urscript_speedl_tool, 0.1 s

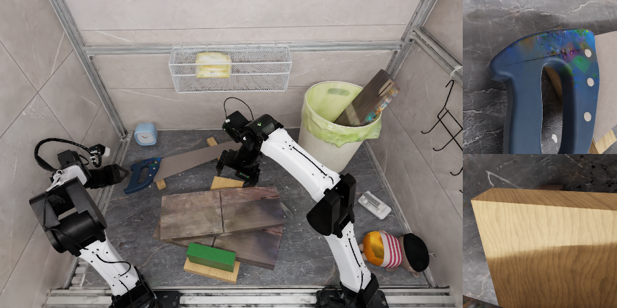R -9 667 455, -35 94 0, 90 34 -28, 84. L -428 763 544, 34 71 62, 91 -42 -2, 44. Camera 876, -1 77 64, 100 2 0

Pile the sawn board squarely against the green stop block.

speedl(in_tool([-0.093, 0.039, 0.015, -0.20, -0.09, 0.00]), a=5) # right
rq_move(26) # right
speedl(in_tool([0.000, 0.000, 0.000, 0.00, 0.00, 0.00]), a=5) # left
rq_move(137) # left
